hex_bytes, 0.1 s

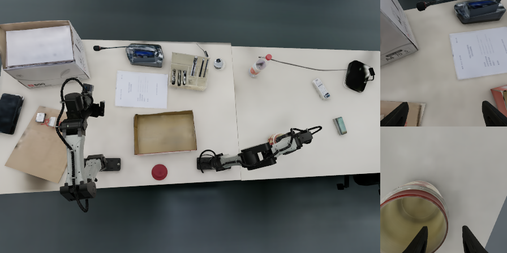R 700 1235 89, 32 94 -9, 34 -20 -92, 44. L -307 1105 284, 9 77 63, 99 1 -16, 94. Camera 1331, 13 98 15, 99 -14 0

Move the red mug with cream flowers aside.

7F37F782880280C80988F800800800800800800004
